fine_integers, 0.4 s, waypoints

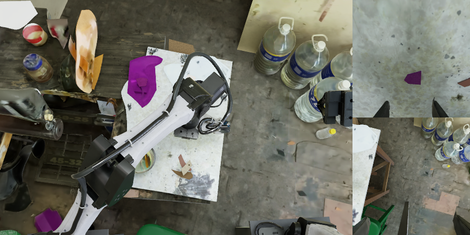R 273 -354 330, 48 -2 -88, -1 -100 1, 92. L 325 -32 64, 4 4 -100, -98 21 -3, 45. Camera 51 3 915, 34 -1 -94, -5 -100 -1
27268,-35414,33018,30321,-97,7663,9180,32523,-3195,6440,-19433,23957,145,4530

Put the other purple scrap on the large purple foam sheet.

27275,-35408,33037,30319,-94,7675,9180,31822,-3002,2919,-19843,23996,901,4544
